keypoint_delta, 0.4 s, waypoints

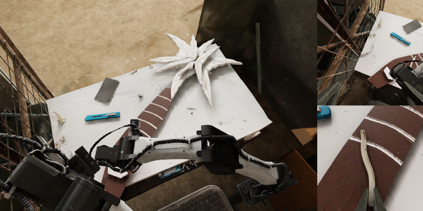R -85 841 299, 2 85 53, 100 0 -3, 8. L -229 559 139, -44 77 46, 73 0 68, 93. Camera 873, 0 87 50, 100 0 0

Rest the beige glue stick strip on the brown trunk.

R502499500512501500496500500 L498500500506499504499501498
